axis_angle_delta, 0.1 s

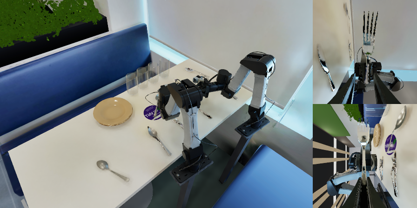R 309 -23 157, 34 94 0, -1 0 -100, 14. L 341 13 153, 19 -98 -1, 4 -1 100, 40. Camera -283 630 901, 59 -40 -71, -56 -83 0

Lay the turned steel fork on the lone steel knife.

right position: 0.0 0.0 0.0; rotation: 0.41 -0.91 -0.03 0.1; gripper: 0.0
left position: 1.0 -1.1 0.5; rotation: 0.10 -0.70 0.71 2.1; gripper: 4.0
